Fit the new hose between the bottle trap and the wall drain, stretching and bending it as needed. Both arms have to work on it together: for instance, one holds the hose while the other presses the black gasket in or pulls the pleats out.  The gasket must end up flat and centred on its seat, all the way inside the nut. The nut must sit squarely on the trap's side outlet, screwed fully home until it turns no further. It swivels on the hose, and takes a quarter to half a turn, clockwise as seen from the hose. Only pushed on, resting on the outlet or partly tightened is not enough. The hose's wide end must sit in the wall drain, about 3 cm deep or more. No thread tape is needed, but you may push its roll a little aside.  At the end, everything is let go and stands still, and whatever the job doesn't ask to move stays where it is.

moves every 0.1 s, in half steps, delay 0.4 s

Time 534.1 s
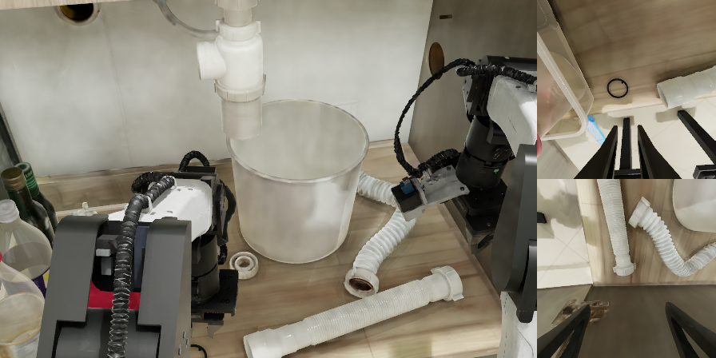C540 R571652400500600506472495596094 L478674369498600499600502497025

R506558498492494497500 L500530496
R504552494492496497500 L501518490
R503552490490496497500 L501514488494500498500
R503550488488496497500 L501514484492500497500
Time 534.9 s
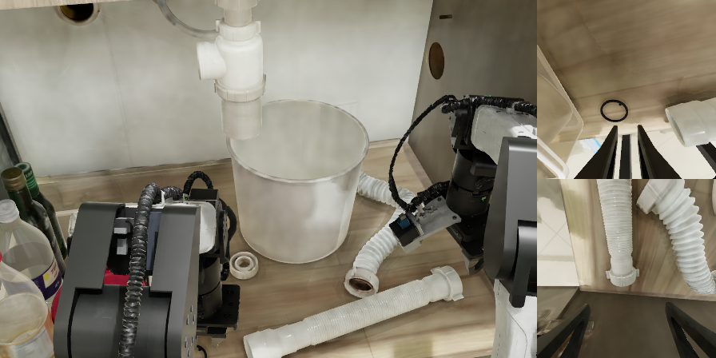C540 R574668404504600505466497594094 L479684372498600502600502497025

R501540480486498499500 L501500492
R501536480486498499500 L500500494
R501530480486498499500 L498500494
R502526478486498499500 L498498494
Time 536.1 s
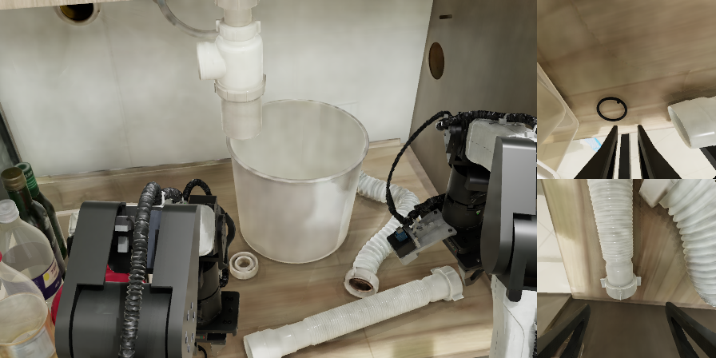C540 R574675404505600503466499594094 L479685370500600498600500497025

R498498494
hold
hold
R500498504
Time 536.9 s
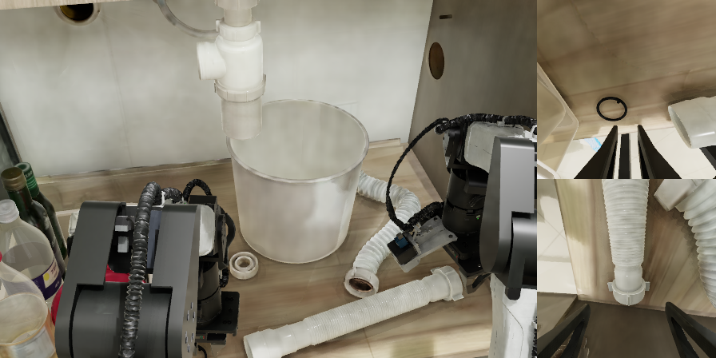C540 R574676401505600499465503594094 L479685370500600498600500497025

R500496506
R500496506
R500516506 L493514508
R498532504 L489526513
R498536504 L489526515
R498542504 L493520519
R498544502 L498512524510502501500
R498542502 L500508524510502501500
R498540504 L500512520510502501500
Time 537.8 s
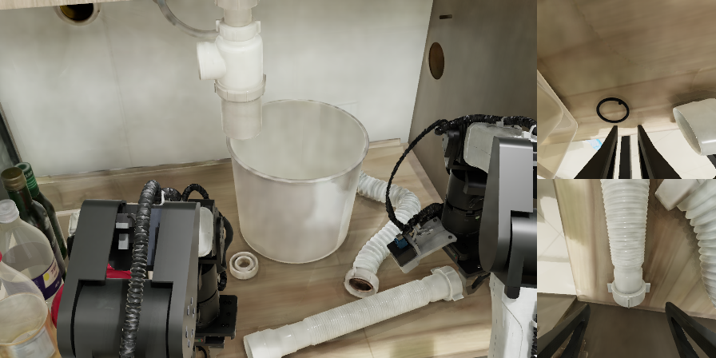C540 R574678402505600498465504594094 L477689369500600494600500498025

R498534506 L501514518508502501500
R498532504 L501516516508502501500
R498528502 L499512514506500500500
R496524500504498500460 L499516514506500500500
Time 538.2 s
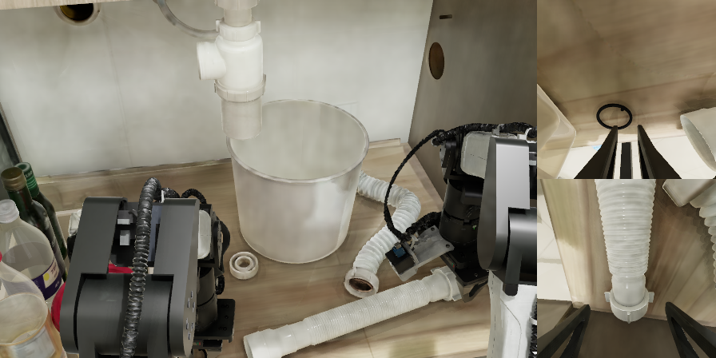C540 R574682401505600498465504594094 L477690370500600495600500497025

R496518502504498500460 L499518514508500501500
R496516500504500500460 L499516514508500501500
R496514500502500500460 L499514512506500500500
R496514500502500500460 L499514510
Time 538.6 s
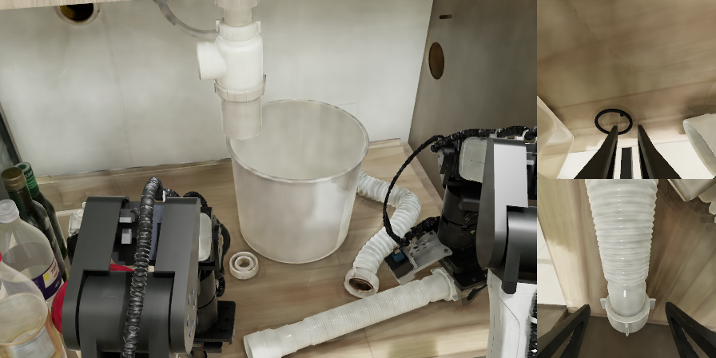C540 R574685402505600498465503594076 L477692370500600495600500497025

R496514500502500500460 L499512510
R496514500 L499512510
R496514500 L499512510506500500475
R496514500 L499512510506500500475
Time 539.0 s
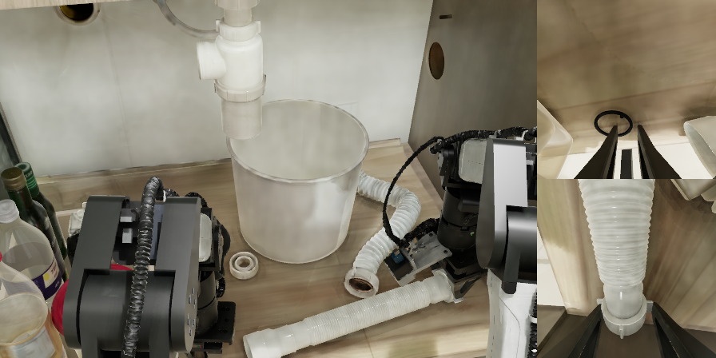C540 R574685402505600499465503594060 L477692370500600495600500497025

R496514500 L499508508506500500492
R496514500 L499508508
R496514500 L499508508
R496514500 L499508508
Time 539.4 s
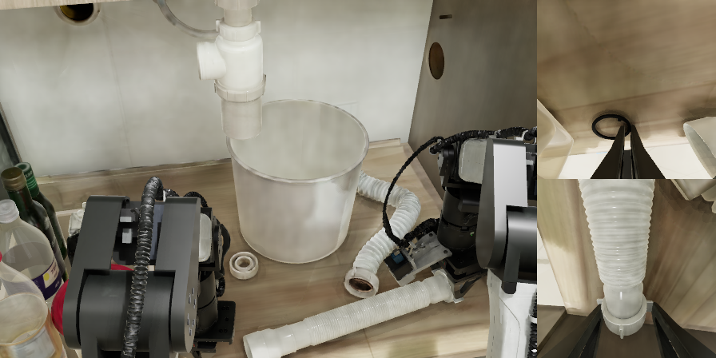C540 R574685402505600499465503594060 L477692371500600496600500497005

R496514500 L499508508
R496514500 L500508506
R496514500 L500506506
R496514500 L500508506
R496514500 L500508506
R496514500 L500508506
R498514500 L500506506
R496514500 L500508506
R496514500 L500508506
R496514500 L500508506
R496514500 L500508506
R496514500 L500508506
R496514500 L500508506
R496514500 L500506506
R496514500 L500508506
R496514500 L500508506
R498514500 L500508506
R496514500502500500521 L500508506
R496514500502500500521 L500508506
R496512500502500500519 L500508506
R498504502 L500508506
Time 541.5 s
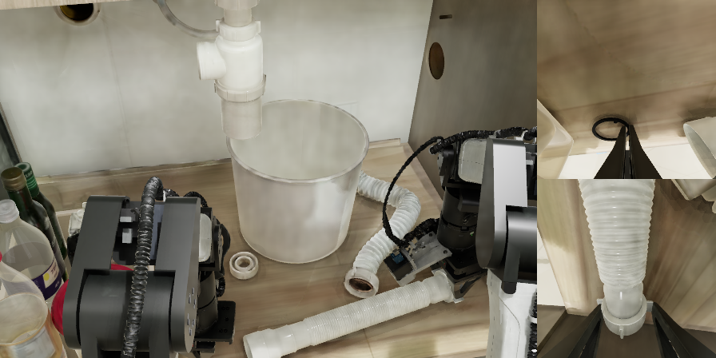C540 R574685402506600498465503593060 L477692371500600496600500497004

L500506506
L500508506
R496502494 L500508506
R493504489 L500508506
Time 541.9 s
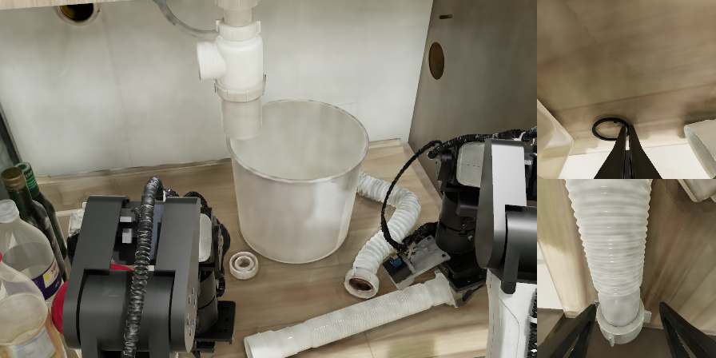C540 R574687402506600499464503593079 L477692371500600496600500497004

R493502489 L500508506
R494494496 L500508506
R498488504 L500506506
R500486504 L500506506
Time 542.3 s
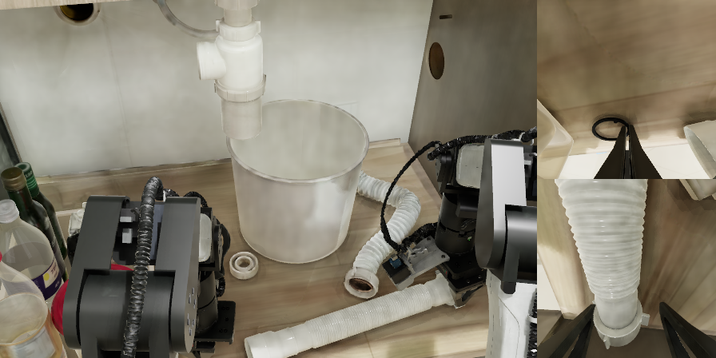C540 R574688401506600499464503593079 L477692371500600496600500497004

R500486504 L500508506
R500486504504502500460 L500508506
R500486504504502500460 L500506506
R500486504504502500460 L500508506
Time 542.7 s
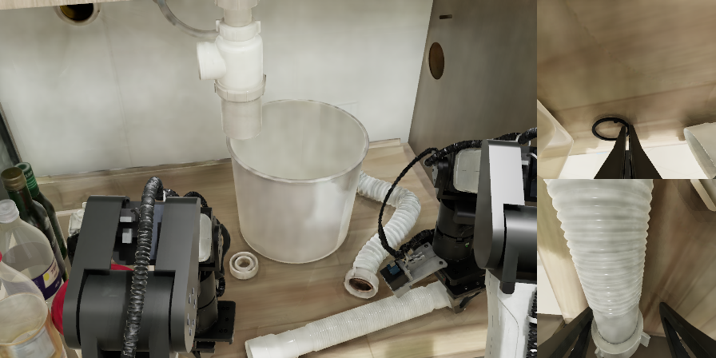C540 R573689400505600498464504593079 L477692371500600496600500497004

R500488504504502500460 L500508506
R500488504504502500460 L500508506
R502488504504502500460 L500508506
R502488504 L500508506
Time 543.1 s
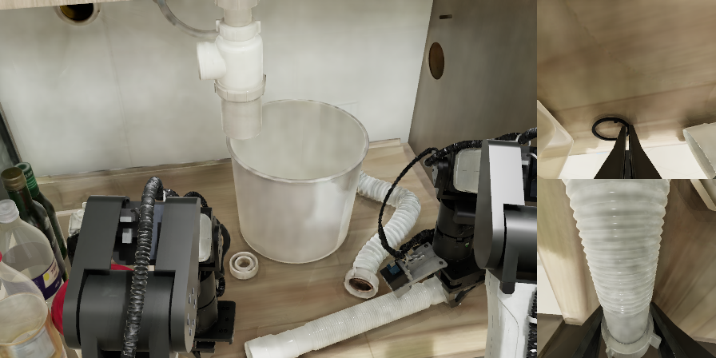C540 R573689400506600498464504593055 L477692371500600496600500497004

R502490502 L500506506
R500496500 L500506506
L500506506
L500508506
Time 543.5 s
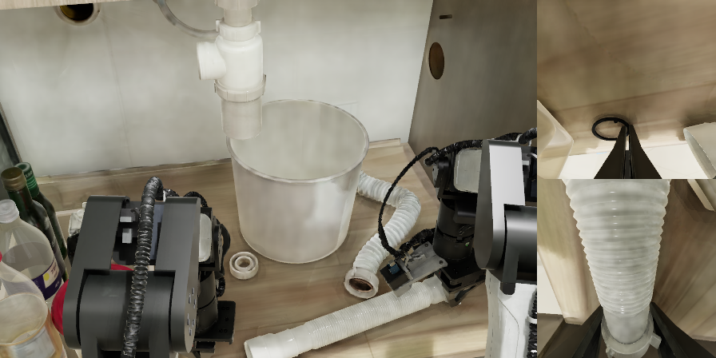C540 R573688400506600499464503593055 L477692371500600496600500497004

L500508506
L500506506
L500508506
L500508506
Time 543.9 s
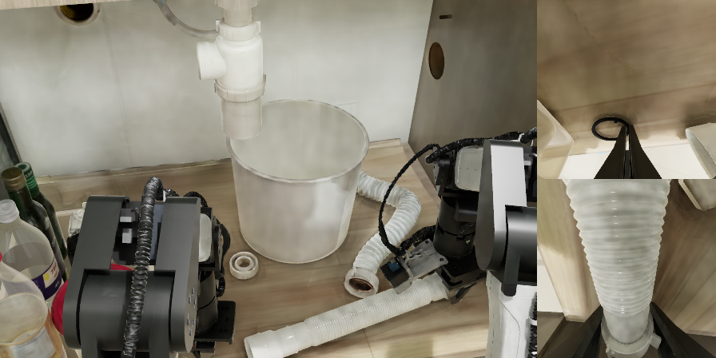C540 R573687400506600500464502593055 L477692371500600496600500497004

L500508506
L500508506
L500508506
L500508506
L500508506
L500506506
L500508506
L500508506
L500490504
L500474502
R500482500 L500458502
R500466500 L498444504
R500450500 L498428502
R500434500 L498414506508500501497
R471410492502510504490 L491380509510500497497
R439396479501520508490 L487354511512500495497
R414408467501528512490 L482348503515498491497
R403426463499532516490 L485358491515498489497
R405448459499536520490 L488374479511500487497
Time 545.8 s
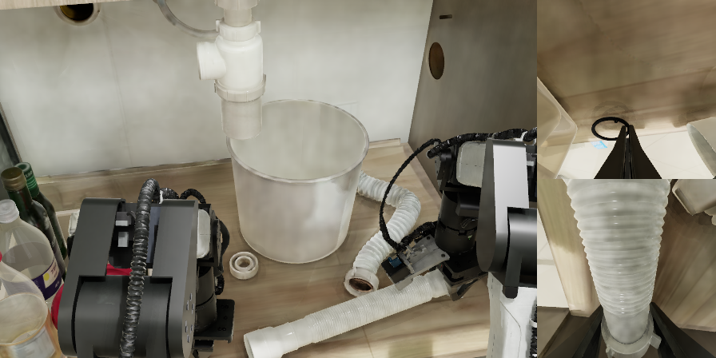C540 R573682400506600500465502594055 L477686369500600494600500497004

R413468451492538521490 L490382473513500483497
R416476448490540523490 L490382471517500481497
R417480452490538523490 L492382471522500480497
R417478454492540525490 L494378469528502480497
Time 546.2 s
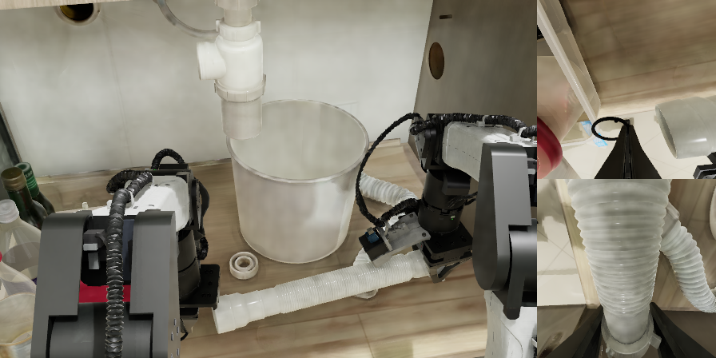C540 R560669398502600505476496597055 L473668369504600500600496500004

R415476454490542525490 L496380470534502478497
R425478458490538525490 L500390470531502482497
R419478458488540527490 L505392466535504483497
R415478456486544529490 L509396463538504481497
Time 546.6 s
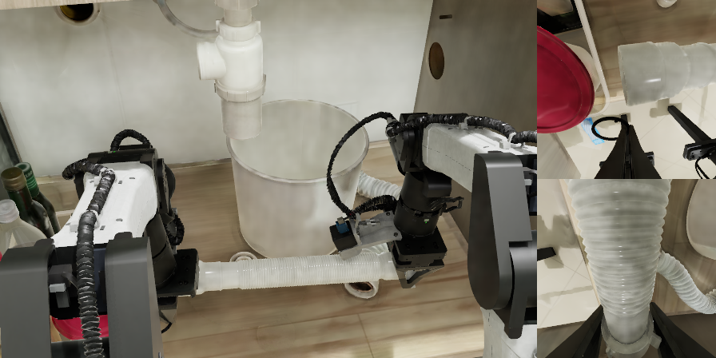C540 R550667392495600503491496600055 L469657365511599505599489502004

R430480465488536525490 L510414471533504484497
R426476464486538527490 L515416467537506487497
R423476462484542529490 L521420461539506487497
R413474457480546533490 L523420456545506487497
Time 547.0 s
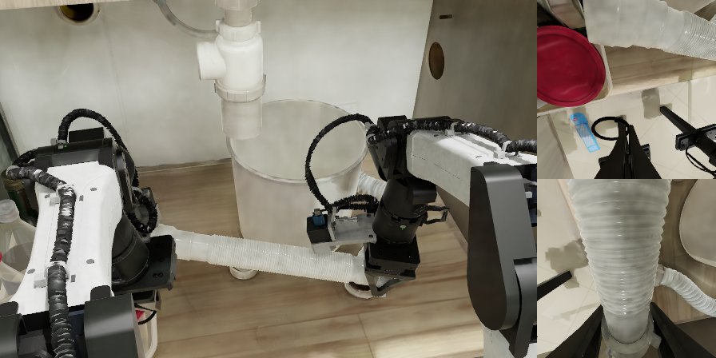C540 R538664386485599502512500599055 L466643360519596521598480502004

R407470455477546534490 L526418454549506490497
R409466461477548536490 L533424458551508494497
R410466465475548536490 L535430465550508496497
R412464469473548536490 L538438471552510498497
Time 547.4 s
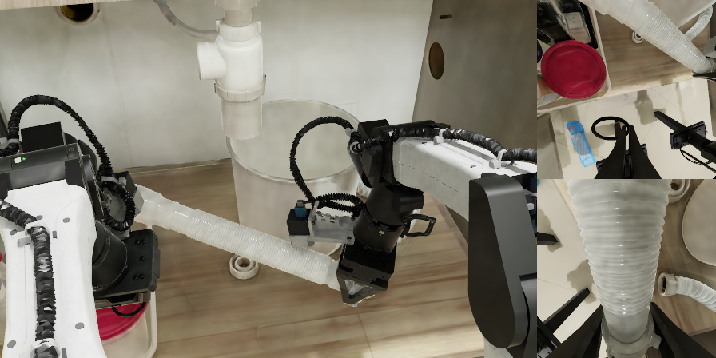C540 R528662380476597499529508595055 L466632355524590537597475499004

R412462471471546536490 L538438479556510502497
R414460473471544536490 L541442489558510504497
R416456476469544536490 L542444497562508509497
R417454480469542536490 L553456518560506504497
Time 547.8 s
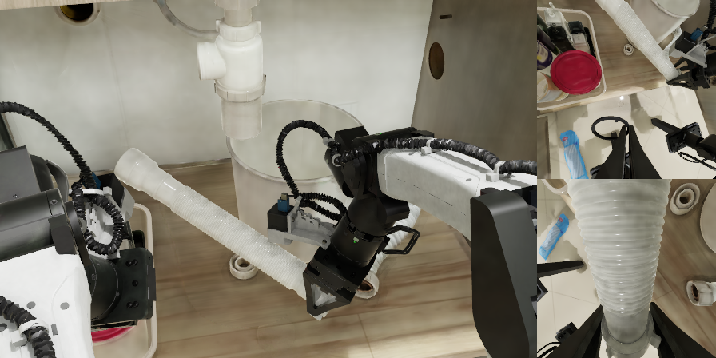C540 R517659372464593494548525584055 L470625346526580553596473494004

R417452482467540534490 L564464535560504501497
R419450482465538534490 L541462539548500500497
R421448482463536533490 L507450539538490499497
R425444484463534533490 L483442537532484500497
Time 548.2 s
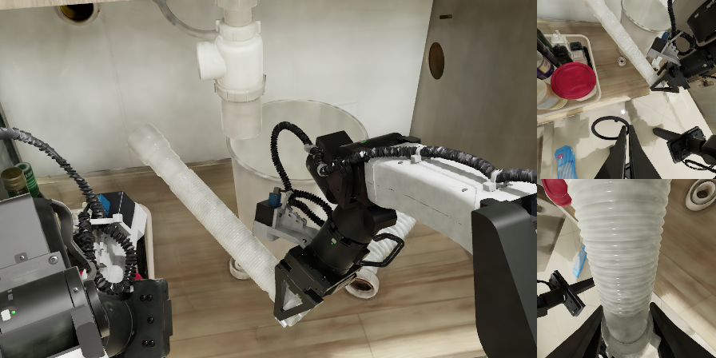C540 R508656367453588489560541569055 L475623342526570566596477487004

R427444484461532533490 L486448527528488502497
R427442486461530533490 L491454519524492502497
R429440487459528533490 L493458516522494502497
R433438489460528531490 L495462514520496501497
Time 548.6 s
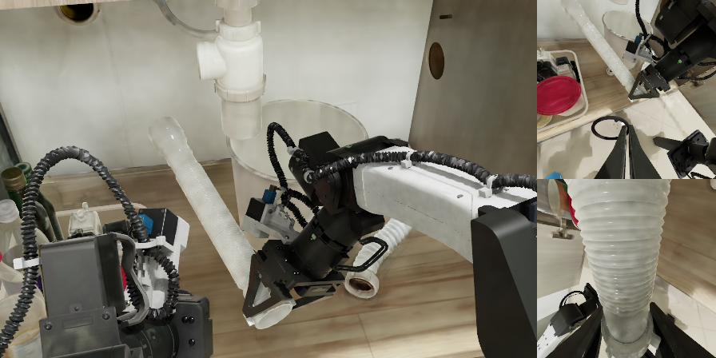C540 R498651362441579483567560544055 L483624344530560574595478479004

R435436489458526531490 L497470510516498503497
R436434491458524529490 L499480508510498503497
R438432491456520529490 L500488504
R442432494456518527490 L500494502
